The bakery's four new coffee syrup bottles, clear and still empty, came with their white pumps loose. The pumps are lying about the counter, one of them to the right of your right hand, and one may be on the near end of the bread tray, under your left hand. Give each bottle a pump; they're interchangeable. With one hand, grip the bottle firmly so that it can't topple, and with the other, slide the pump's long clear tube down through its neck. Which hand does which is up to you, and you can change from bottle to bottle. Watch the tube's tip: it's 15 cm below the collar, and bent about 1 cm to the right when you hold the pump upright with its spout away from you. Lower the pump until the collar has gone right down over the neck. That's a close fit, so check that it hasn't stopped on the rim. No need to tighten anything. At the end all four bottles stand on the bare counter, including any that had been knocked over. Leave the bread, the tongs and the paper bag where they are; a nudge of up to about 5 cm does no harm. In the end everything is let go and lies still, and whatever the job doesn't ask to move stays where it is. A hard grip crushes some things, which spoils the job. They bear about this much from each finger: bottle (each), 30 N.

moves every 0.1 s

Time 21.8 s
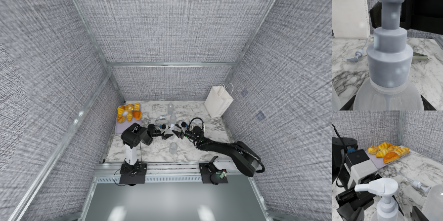C552 R516676347415515551552499586055 L513698346598508518518498402065

R526502489499496493500 L499498500500500500529
R528515494496494485500 L499496500500500500529
R530523502495493478500 L494485501504500498517
R525522507495490476500 L490467503511500495500
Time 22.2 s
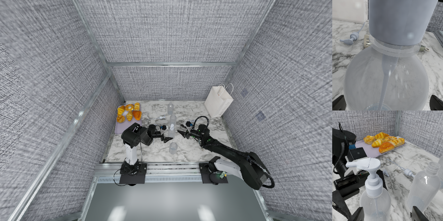C552 R526678348418528550551494586055 L511706344597518517520484403093

R519523511494488475500 L478457502514500494500
R518528512493487475500 L469449500517501493500
R512527504494489480500 L476451500519502493500
R512526504494489482500 L474457497518503494500
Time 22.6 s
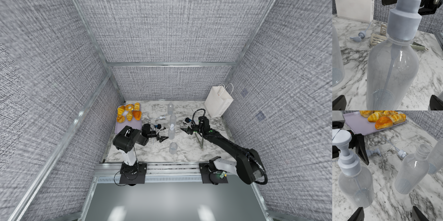C552 R532684355425549543543487589055 L501702344596518520523483404093

R513523506495489482500 L471463495517505496500
R512517510496490484500 L471465495517504496500
R516517513496490483500 L479467511518504495500
R519519513495490482500 L487474524517506495500
